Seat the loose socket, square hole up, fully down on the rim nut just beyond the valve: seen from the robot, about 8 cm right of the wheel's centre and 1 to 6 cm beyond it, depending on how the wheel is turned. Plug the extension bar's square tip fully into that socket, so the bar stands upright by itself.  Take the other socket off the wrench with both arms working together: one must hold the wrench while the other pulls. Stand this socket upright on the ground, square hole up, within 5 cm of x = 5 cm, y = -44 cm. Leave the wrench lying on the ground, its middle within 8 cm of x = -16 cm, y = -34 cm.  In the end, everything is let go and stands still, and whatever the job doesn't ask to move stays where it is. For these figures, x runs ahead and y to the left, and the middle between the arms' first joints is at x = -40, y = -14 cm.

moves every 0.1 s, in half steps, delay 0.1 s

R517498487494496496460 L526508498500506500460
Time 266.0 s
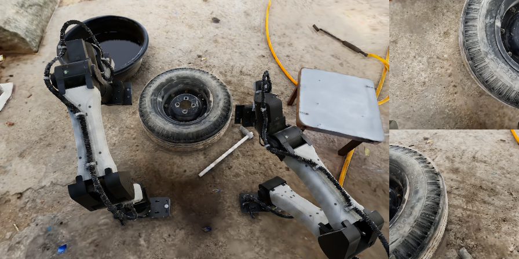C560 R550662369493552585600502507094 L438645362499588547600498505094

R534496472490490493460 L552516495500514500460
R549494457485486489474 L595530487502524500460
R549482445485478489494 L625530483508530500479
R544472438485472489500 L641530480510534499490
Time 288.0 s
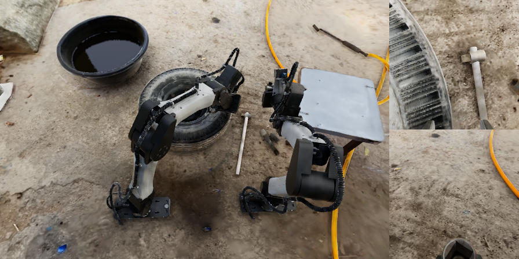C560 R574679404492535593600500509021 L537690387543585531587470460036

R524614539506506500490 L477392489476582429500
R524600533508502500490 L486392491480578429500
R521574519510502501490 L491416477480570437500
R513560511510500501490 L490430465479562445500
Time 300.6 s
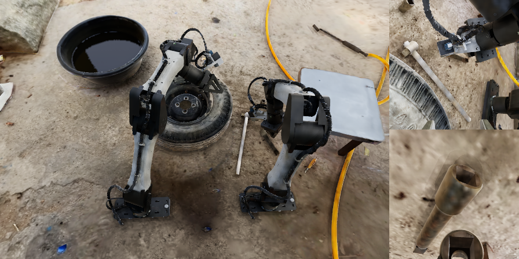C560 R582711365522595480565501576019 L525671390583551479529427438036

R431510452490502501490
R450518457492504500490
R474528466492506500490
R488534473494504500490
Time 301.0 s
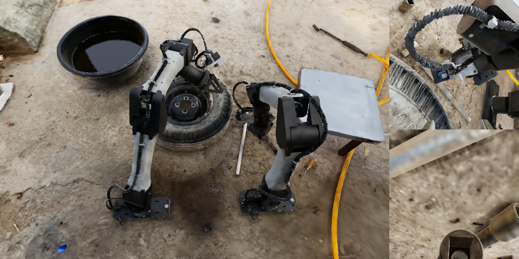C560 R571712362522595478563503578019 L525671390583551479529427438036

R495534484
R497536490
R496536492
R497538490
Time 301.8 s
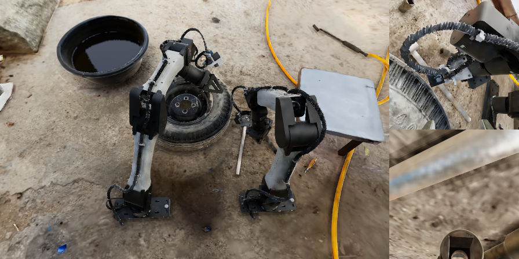C560 R570716361522595478564503577019 L525671390583551479529427438036

R497522486494500500490
R497518488
R498510492
R498504498
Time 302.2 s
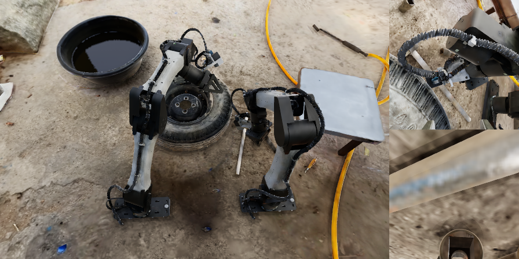C560 R570719359522595476564504577019 L525671390583551479529427438036

hold
hold
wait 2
R500500498500500500514
R500500500500500500512
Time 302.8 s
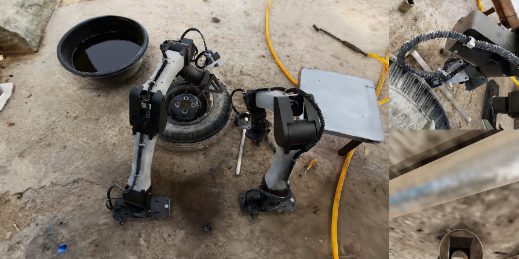C560 R570719359522595476564504577020 L525671390583551479529427438036

R500498500508500508510
R500498502515500515500
R500496504523498521500
R499488512531498526500
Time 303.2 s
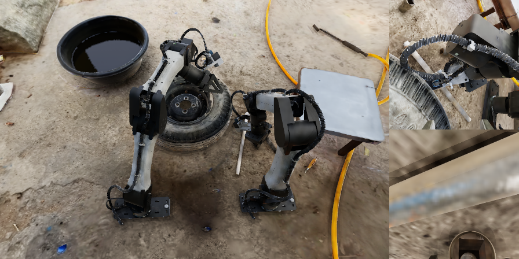C560 R569721357519596477564505576031 L525671390583551479529427438036

R499488518532496528500
R497488524534494528500
R495490526535494526500
R495490526535492526500
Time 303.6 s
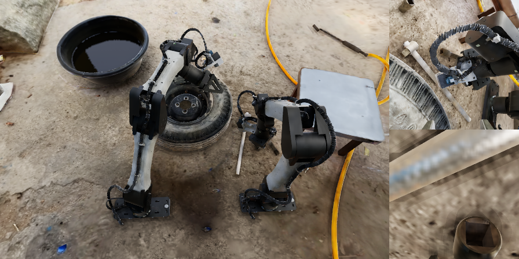C560 R570721356507599488565504576031 L525671390583551479529427438036

R494490528537492526500
R494488530537492526500
R494488530533494522500
R494488530531492520500
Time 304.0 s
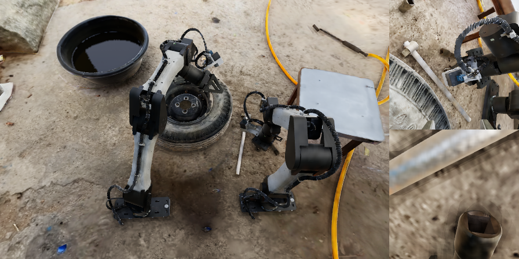C560 R569721356496600500565503576031 L525671390583551479529427438036

R494488530525492513500
R494490528520492509500
R495490526516494507500
R497490524516494505500
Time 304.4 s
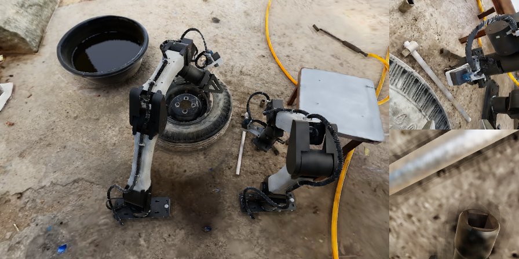C560 R569721357490599505564502576031 L525671390583551479529427438036

R499490520514496503500
R501490516510498503500
R501490512508498500500
R502492508
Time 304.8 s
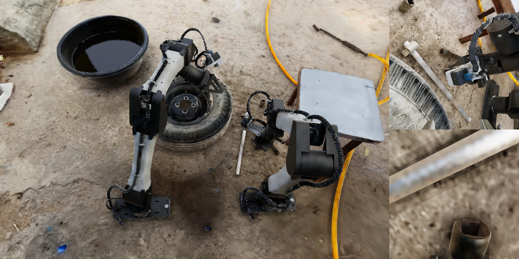C560 R568721358488599509563500578031 L525671390583551479529427438036

R502494506
R502496502
hold
hold
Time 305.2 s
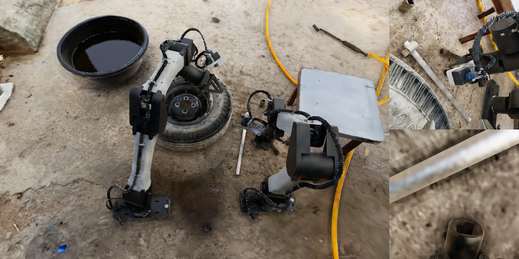C560 R569720359488599511562499578031 L525671390583551479529427438036

R500500500500502500469
R500500502500502500469
R502500502500502500483
R502500502500500500482
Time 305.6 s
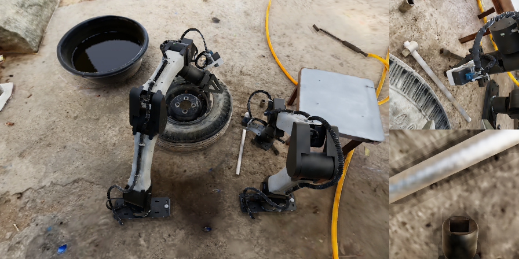C560 R569720359488599511562499578018 L525671390583551479529427438036

R500500502500500500482
R500500502
hold
R500482502
R500466502
R488430503
R476402501
R453392509511504513490
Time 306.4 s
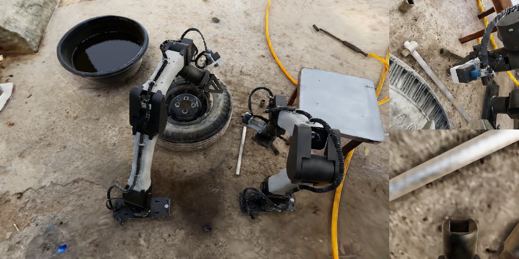C560 R568714361488598514562496578019 L525671390583551479529427438036

R433400516521508525490
R414410529534512540490
R399410550545512551490
R396410564553512555490
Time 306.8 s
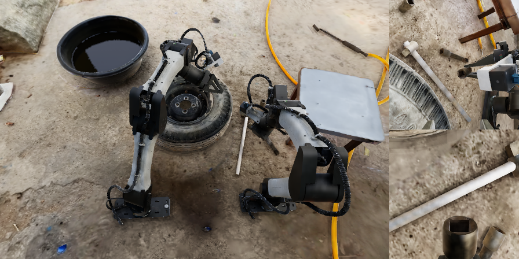C560 R559698366479593529564491576019 L525671390583551479529427438036

R397414576559514557490
R410428573547512549490
R418432575540510540490
R436440572530508530490
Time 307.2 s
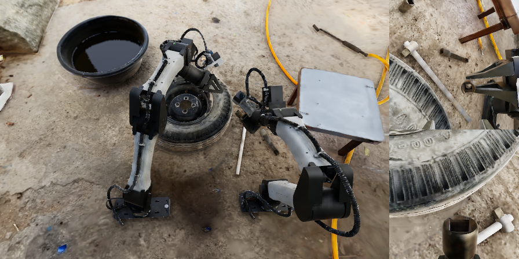C560 R546688374462577551570488571019 L525671390583551479529427438036

R450454563521506519490
R469470548513506513490
R480472537512504509490
R488466533514504507490
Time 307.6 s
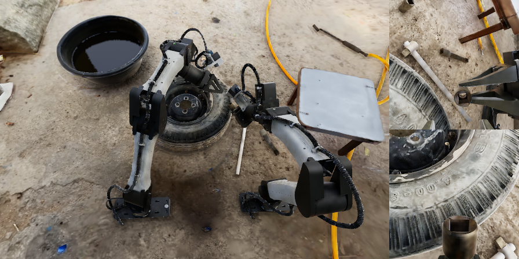C560 R539686379457571555572490569018 L525671390583551479529427438036

R490468529514504505490
R490470529512502505490
R490470527512502505490
R493474524512502503490
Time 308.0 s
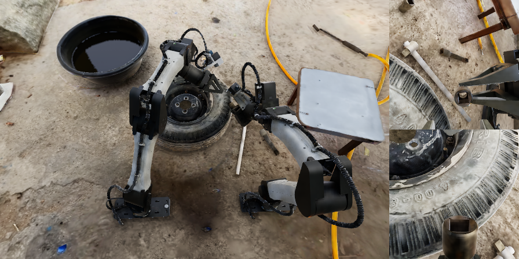C560 R539684380456570557573490568018 L525671390583551479529427438036

R495484516508502502490
R498494508
R502500504
hold
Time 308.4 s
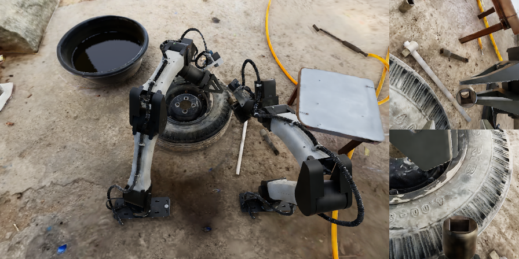C560 R538681383455566560573489567018 L525671390583551479529427438036

hold
hold
hold
hold
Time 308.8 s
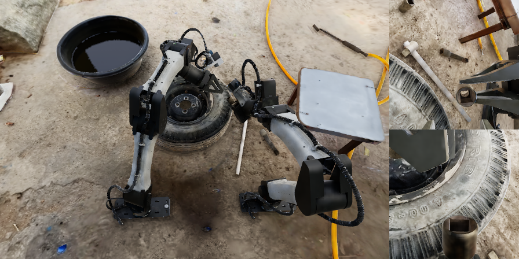C560 R538681383456566560573488567018 L525671390583551479529427438036

L514500493504502500500
L527500484506504498500
L533502480508504498500
L537490476512504497500
L535482480514502497500
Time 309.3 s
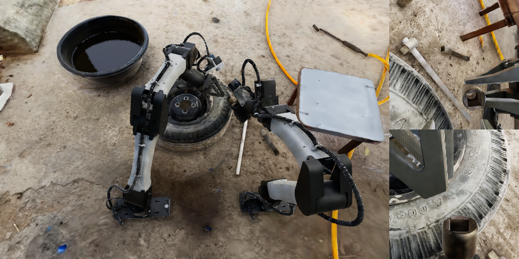C560 R538681383456566560573488567018 L528675389583551477528427438036

L529482488514500497500
L522490493510498499500
L520498495508498498500
L518502493508498500500
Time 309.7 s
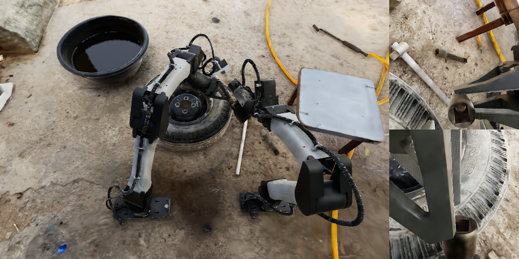C560 R538681383456566560573488567018 L532676386583551477526428436036

L518500493508498500500
L514492497508498500500
L510484501508498500500
L506482500508498500500
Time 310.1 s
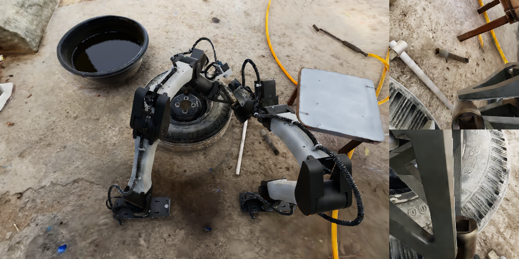C560 R538682383456566560574488567018 L534679385583551477526428436036

L504482500508498500500
L504482500508498500500
L504482500508498500500
L504484500506500500500
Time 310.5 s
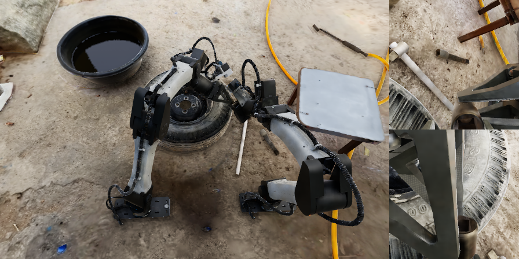C560 R538682383456566560574488567018 L534678385583551478527429435036

L502488498
L500496498
hold
hold
